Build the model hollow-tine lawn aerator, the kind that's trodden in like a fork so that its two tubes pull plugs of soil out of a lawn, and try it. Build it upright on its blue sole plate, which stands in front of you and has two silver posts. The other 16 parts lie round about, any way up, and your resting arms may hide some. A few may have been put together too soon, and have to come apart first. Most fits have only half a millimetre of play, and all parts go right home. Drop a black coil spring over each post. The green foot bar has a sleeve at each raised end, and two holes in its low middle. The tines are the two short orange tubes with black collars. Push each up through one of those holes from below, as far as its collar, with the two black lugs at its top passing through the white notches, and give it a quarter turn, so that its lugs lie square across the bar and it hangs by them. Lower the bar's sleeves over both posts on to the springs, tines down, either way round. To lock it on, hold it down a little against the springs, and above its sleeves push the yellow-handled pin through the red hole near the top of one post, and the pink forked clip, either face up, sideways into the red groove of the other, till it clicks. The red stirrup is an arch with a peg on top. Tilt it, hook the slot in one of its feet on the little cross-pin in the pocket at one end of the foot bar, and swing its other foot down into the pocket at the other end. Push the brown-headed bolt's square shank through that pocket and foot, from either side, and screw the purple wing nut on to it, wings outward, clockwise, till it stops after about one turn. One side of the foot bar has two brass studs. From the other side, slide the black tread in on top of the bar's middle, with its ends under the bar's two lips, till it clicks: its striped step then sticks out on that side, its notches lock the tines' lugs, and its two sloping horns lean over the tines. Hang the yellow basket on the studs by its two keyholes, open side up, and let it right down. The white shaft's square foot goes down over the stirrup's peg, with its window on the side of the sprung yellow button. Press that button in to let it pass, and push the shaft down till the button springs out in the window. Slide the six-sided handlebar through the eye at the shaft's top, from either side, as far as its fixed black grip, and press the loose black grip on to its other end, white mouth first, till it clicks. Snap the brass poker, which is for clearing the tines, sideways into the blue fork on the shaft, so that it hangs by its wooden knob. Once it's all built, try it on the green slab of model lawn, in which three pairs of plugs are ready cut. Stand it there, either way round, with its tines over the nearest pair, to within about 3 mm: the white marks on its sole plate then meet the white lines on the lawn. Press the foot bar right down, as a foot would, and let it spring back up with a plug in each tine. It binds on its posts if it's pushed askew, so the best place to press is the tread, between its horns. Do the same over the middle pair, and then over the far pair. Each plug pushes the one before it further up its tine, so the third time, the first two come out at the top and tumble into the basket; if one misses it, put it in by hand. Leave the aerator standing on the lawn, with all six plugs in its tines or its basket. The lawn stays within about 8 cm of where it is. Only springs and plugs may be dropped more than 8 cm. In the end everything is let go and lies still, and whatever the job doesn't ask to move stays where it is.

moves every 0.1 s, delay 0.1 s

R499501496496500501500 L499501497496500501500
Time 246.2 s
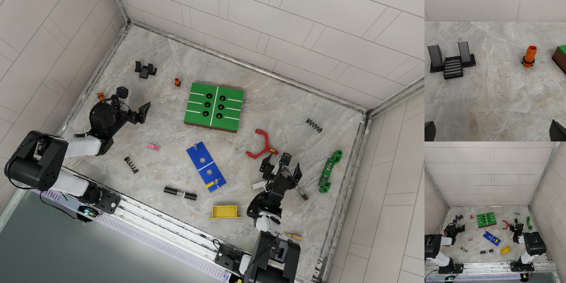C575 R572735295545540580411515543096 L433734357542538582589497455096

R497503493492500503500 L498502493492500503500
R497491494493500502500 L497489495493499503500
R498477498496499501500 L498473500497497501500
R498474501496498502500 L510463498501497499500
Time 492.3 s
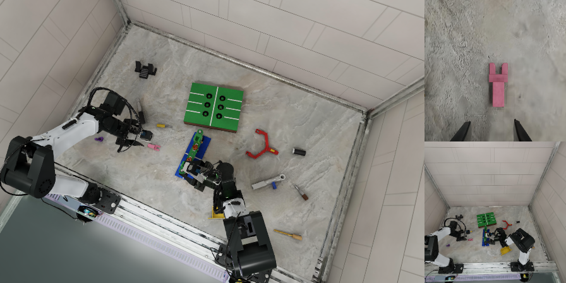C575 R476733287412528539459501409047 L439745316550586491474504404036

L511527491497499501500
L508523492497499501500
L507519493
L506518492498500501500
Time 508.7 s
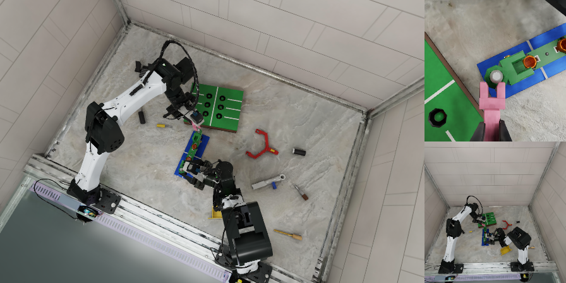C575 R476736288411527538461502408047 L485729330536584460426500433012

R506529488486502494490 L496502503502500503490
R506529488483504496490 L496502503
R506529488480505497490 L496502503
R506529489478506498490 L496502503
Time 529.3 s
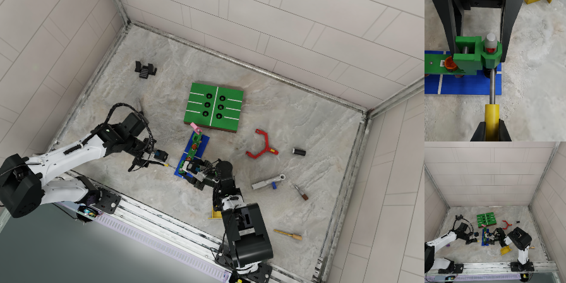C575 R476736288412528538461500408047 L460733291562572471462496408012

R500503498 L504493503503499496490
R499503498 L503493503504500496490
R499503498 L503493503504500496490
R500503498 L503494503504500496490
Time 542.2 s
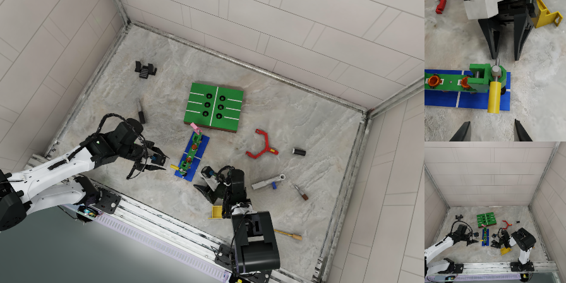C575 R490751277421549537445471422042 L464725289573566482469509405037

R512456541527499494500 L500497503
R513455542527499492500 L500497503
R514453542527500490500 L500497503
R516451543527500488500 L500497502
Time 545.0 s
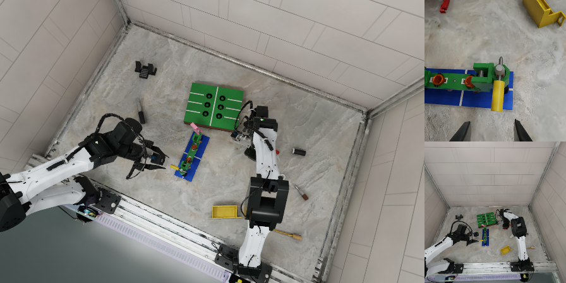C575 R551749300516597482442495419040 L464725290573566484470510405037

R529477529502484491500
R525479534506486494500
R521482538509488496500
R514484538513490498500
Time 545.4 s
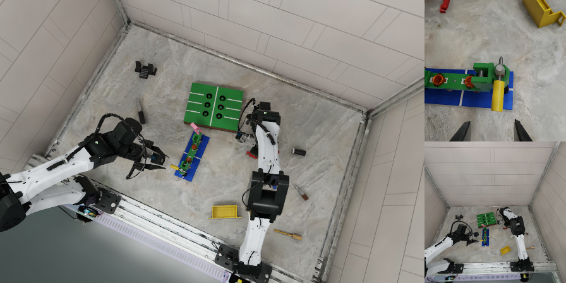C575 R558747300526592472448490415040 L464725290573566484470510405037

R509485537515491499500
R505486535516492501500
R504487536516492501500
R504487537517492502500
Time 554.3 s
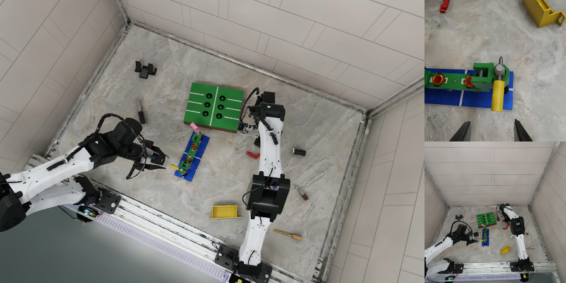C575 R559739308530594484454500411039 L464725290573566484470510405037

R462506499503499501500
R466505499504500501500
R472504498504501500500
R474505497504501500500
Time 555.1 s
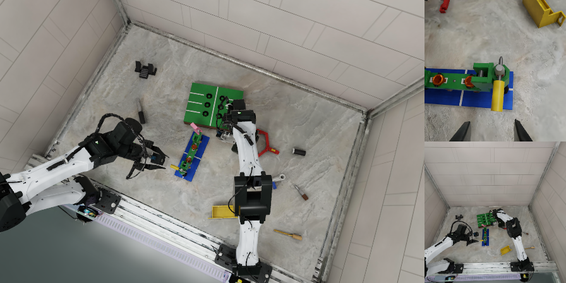C575 R539745305530594484458498409039 L464725290573566484470510405037

R498497502503501501500
R499497501
R499497501
R499497501
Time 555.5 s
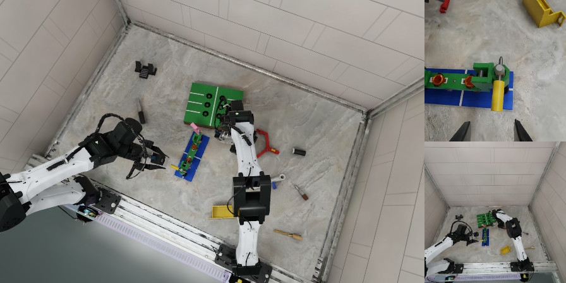C575 R539745305530594485457499410039 L464725290573566484470510405037

R500497501
hold
hold
hold
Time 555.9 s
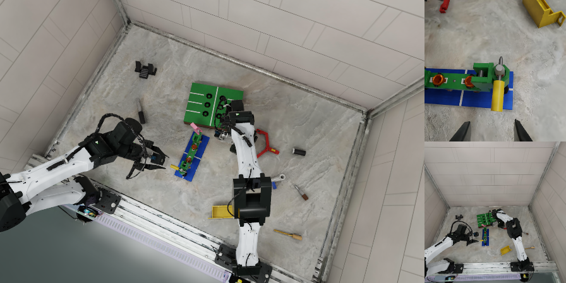C575 R539744305529595487457501410039 L464725290573566484470510405037

hold
hold
R503508504502500499500
R506515508504500499500
R508521505502501499500
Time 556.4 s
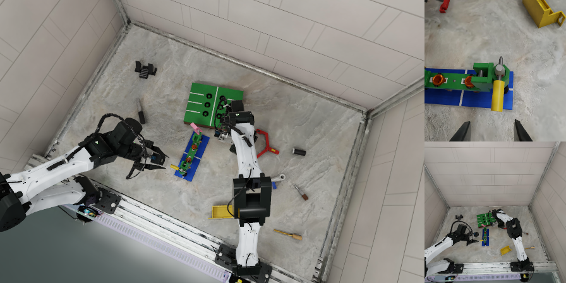C575 R539745305529595487457501410039 L464725290573566484470510405037

R508522502
R509521500
R508520499499500500500
R507516499498500500500
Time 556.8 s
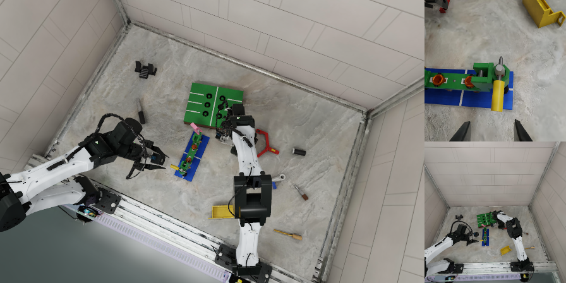C575 R540750305529595488456502410039 L464725290573566484470510405037

R506515498
R505514496497500500500
R504513496496499499500
R504509498497499499500
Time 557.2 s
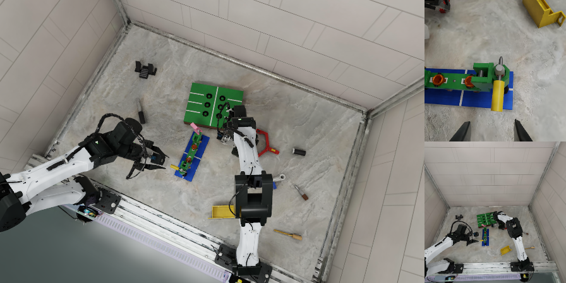C575 R541752304529595488455503411039 L464725290573566484470510405037

R503509499
R503509499
R503509499
R503509499
R503508499
R502505500
R501502501
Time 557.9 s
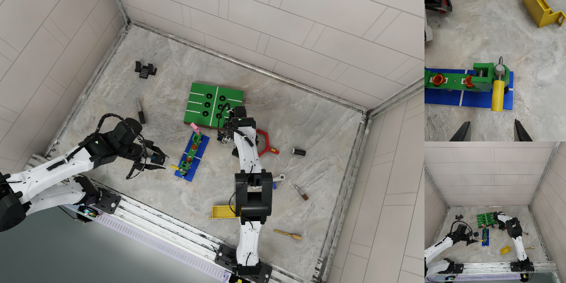C575 R541754304529595486455501410039 L464725290573566484470510405037

R501502501
R501502501
R501502501
hold
hold
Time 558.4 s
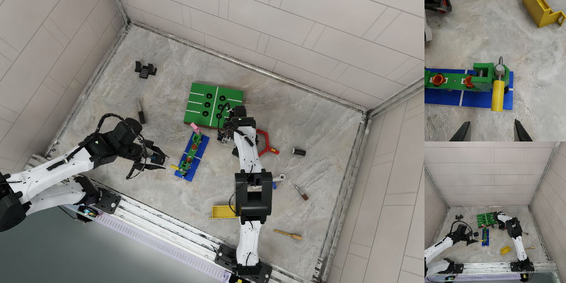C575 R542754304529595486456501410039 L464725290573566484470510405037

hold
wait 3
R500501499500500500461
R500501499500500500461
R500501497499500501483
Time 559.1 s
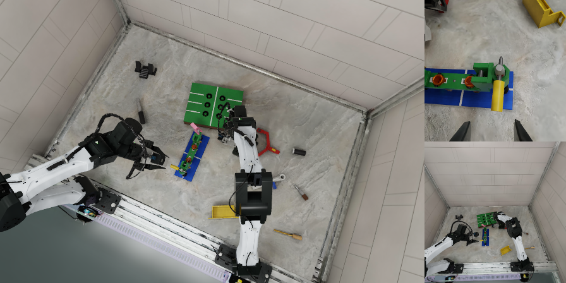C575 R542754305531594488456502410016 L464725290573566484470510405037

R498501496498500502486
R498501496499500501486
R498501496499500501486
R498501496
R498501496
R499501497
R499501496
R498501497
R499501497
R499501497
R498501497
R499501497
R499501497
R499501497
R499501497
R499501497
R499490491496501501490 L501498502496492500500
R499480486494501501490 L502496505492485501500
R498468487495502501490 L503493506489480500500
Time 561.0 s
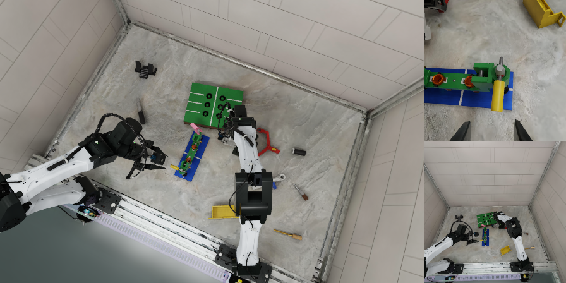C575 R542754304531594486456501410015 L464725290573566484472508404037

R499457494498503501490 L503490506489478500500
R494451513512511501490 L503489506489477498500
R490448531525519500490 L503488506489476498500
R485450533533527501490 L502487507487473496500
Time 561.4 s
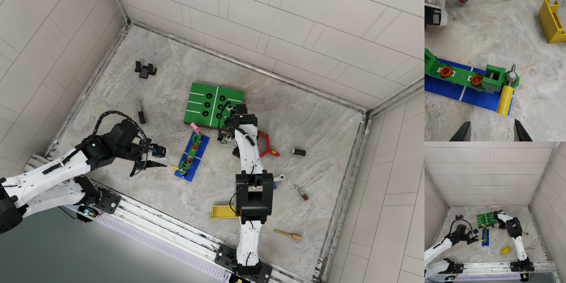C575 R541749302527595481452496412015 L464722292576565491491497400037

R481449534538531502490 L503485509485471495500
R478449533540534505490 L503481511481467492500
R474451531540536507490 L504478513478463489500
R470449536543541513490 L503472513473459484500
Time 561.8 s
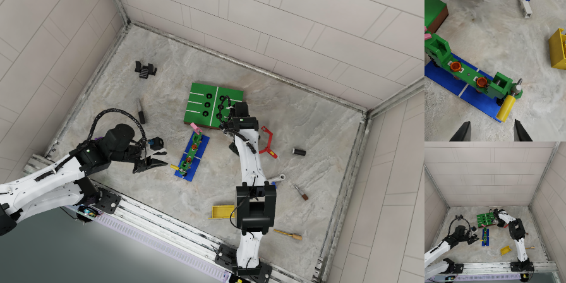C575 R537741306522598499430515431015 L465718293579561502517481403037

R468446539547546518490 L502467513469456479500
R464437537549549525490 L501460513464455473500
R461428536551551531490 L499456513461455468500
R459420532551550539490 L497453512457458463495
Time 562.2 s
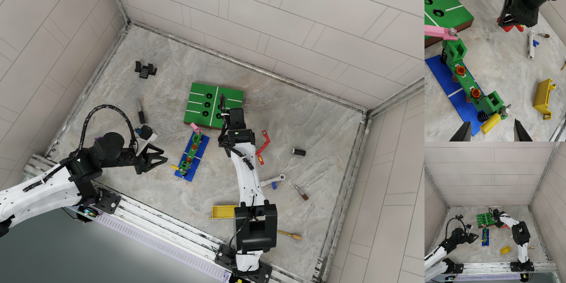C575 R527733309511596527404518477015 L464709294586548520547445431037

R458415529550549544490 L494451511454460460500
R460414522546544549490 L491451509455466458500
R461412518544540551490 L489452507457471458500
R462411514541534553490 L488460505464478462500
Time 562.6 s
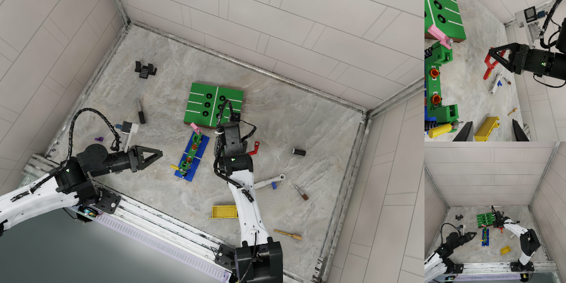C575 R517721309497585553402486517015 L463698294590530531539413471033

R462409511539530555490 L489465504469483467500
R464408511537524554490 L491474503479488475500
R466408510535520553490 L493479502486492481500
R466407508534515553490 L495486503492494487500
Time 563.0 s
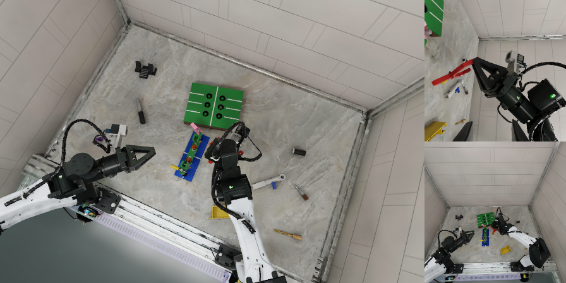C575 R507709307482564575427440533015 L460690294591514538515401501033

R465405505533512554490 L497489504496495492500
R465404502531508553490 L498492504498496494500
R465402499531505553490 L498492503500497495500
R469408495528502547490 L498492503501497496500
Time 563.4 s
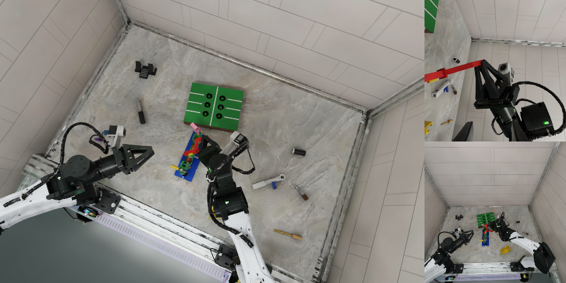C575 R497698306469540586463411528015 L459688294591511540509401507033

R473415490525500543490 L499493503501497496500
R481425490521499533490 L499493502501498497500
R486433490519499525490 L499495501501498497500
R493440492517500518490 L499497501
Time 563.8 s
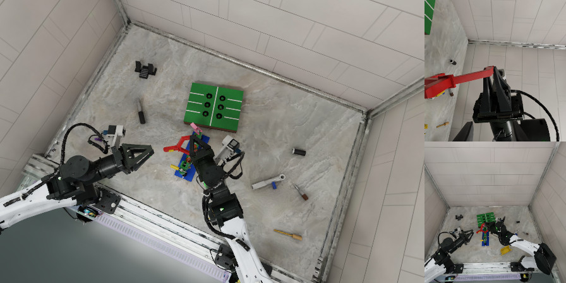C575 R488690304460521589493402520015 L459687294591509541506400507033

R497445494516501514490
R499447495515501511490
R500448496515502510490
R500449496515502509490
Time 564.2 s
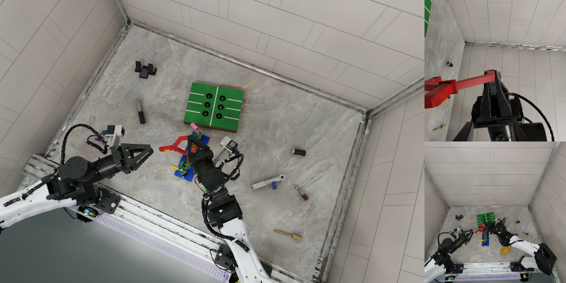C575 R487688303458518589499402519015 L459686295590507542504400506033

R500449496515502509490
R501454497514502508490
R502464500511502506490
R502477502507502503490
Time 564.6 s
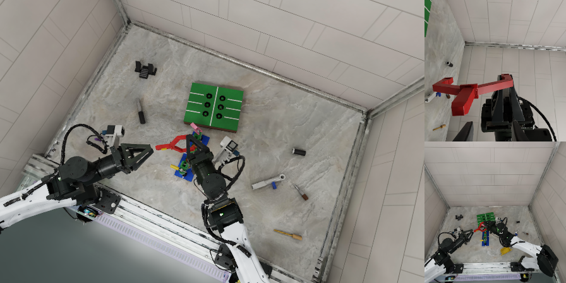C575 R487680302457508590504401511015 L459686295590507542504400506033

R500487502504501502490
R500493501
hold
hold
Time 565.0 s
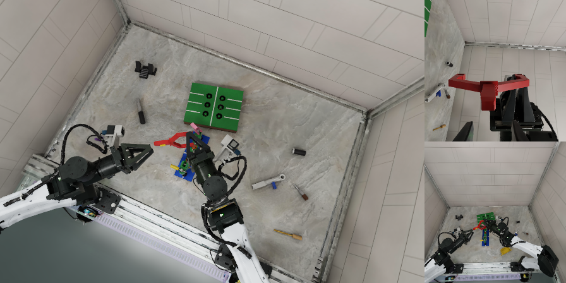C575 R487676302459502591507400505015 L459686295590507542504400506033

hold
R499502500
R499502500
R500502500
R500502500
R500502500
R499503500
R499503500
R500502500 L507496501501503499500
R500502500 L514491503502506498500
R500503500 L519493509502505499500
R500502500 L518492515502503499500
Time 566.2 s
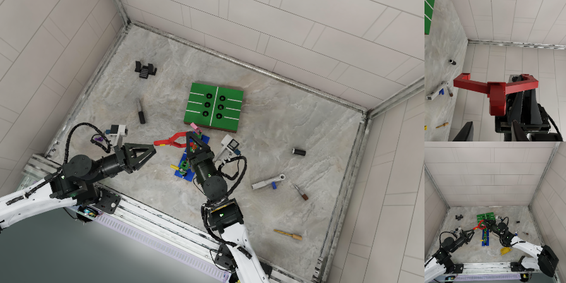C575 R487675302459502591507400505015 L462688295591510540507401508033

L515485512503502497500
R498499500 L512483509504501496500
R498498500 L510484504503501497500
R498498500 L510488503502501498500
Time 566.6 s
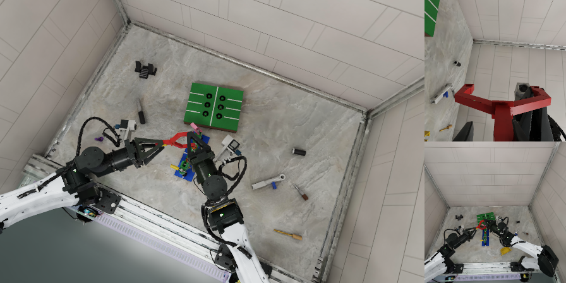C575 R488676303460504591506400507015 L467691299591513539510401509033

R499497500 L507488501502501498500
R499497500 L504487501503501497500
R499497500 L502487501503501497500
R500498500 L501487500502501498500
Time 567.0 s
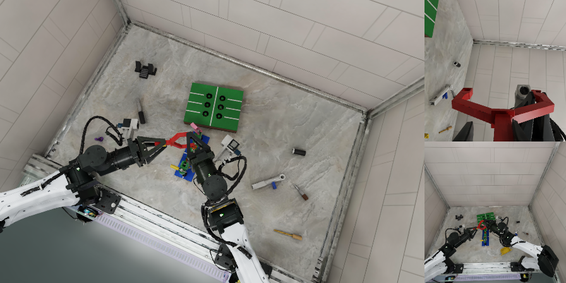C575 R487676302459503591506400506015 L468691300591513539510401509033

L502488499502501498500
L502489499502501498500
L501490499
R500502501 L501493500
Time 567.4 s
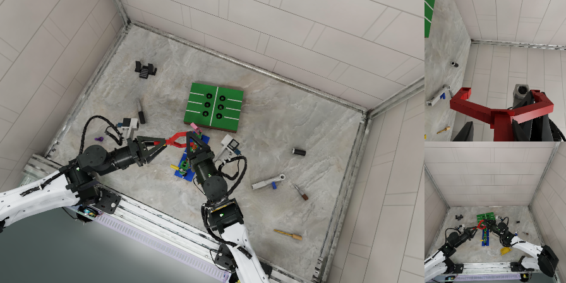C575 R487675302459501591507400505015 L469689300591511539509401508033

R500503501 L500494500
R500504501 L500497500
R500504501
R500504500
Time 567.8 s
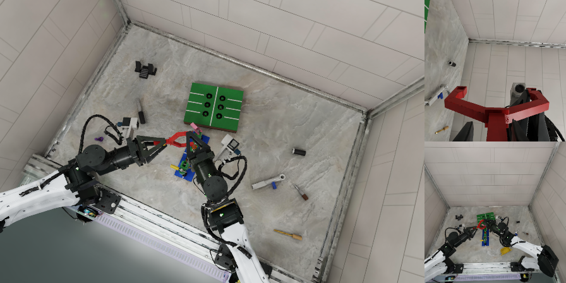C575 R487675302459501591507400505015 L469688300592510538508401507033

R500503500
R501503500
R501502500 L500499501500500500467
R501503500 L500500501500500500467
L500501500500500500486
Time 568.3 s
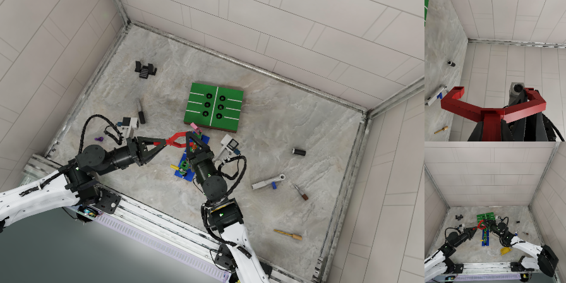C575 R487675302458502591507400505015 L469688300592510538508401507015

L500501500500500500486
L500501500500500500486
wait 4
R500501500499500499517
R500501500499500499517
R500501500499500499515
hold
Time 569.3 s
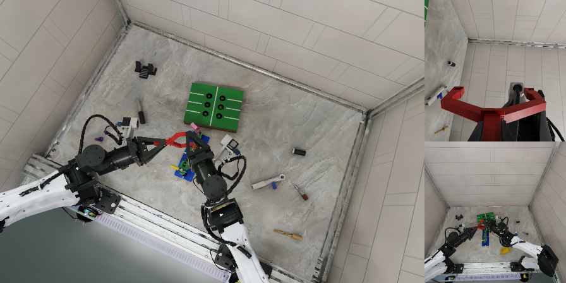C575 R487676302458503591506400506030 L469688300592510538508401507015

R500497500
R500496500
R500497500
R500498500
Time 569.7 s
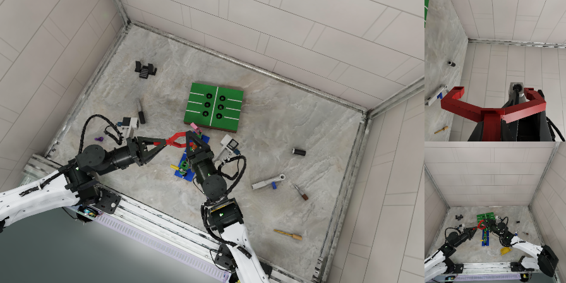C575 R487676302458504591506400507030 L469688300592510538508401507015

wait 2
R505499490502500500500
R510500481
R519517477501501486500
R525538478497502472500
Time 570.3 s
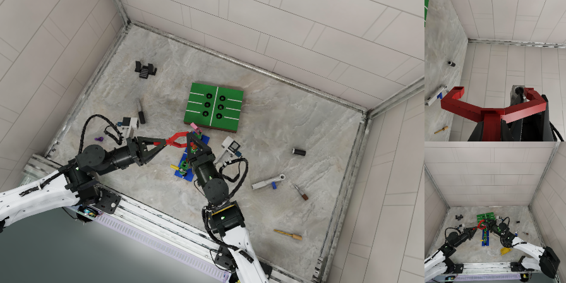C575 R488674299458501591506400504030 L469688300592510538508401507015

R541558495491504453500 L502511501511502513490
R554571508485505441500 L503522502521503527490
R567575509480502435500 L508524503532508539490
R571569502476497434500 L512517504540512545490
